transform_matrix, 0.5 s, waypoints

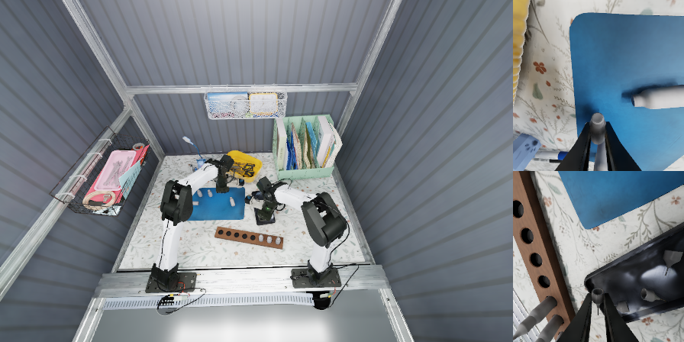R 264 -87 43, -5 30 -95, 89 -41 -18, 15. L 439 115 36, 14 3 -99, -99 -8 -14, 20. Camera -130 -60 892, 63 -1 -77, -3 -100 -1
right matrix: 0.445 0.894 -0.055 0.264 0.861 -0.410 0.301 -0.087 0.247 -0.181 -0.952 0.043; gripper: 0.015
left matrix: 0.080 -0.987 0.137 0.439 -0.997 -0.076 0.031 0.115 -0.020 -0.139 -0.990 0.036; gripper: 0.020

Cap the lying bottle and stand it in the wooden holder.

right matrix: 0.941 0.290 -0.177 0.250 0.335 -0.875 0.348 -0.070 -0.054 -0.387 -0.920 0.100; gripper: 0.009
left matrix: 0.169 -0.813 0.557 0.438 -0.789 -0.450 -0.418 0.106 0.591 -0.368 -0.718 0.121; gripper: 0.015
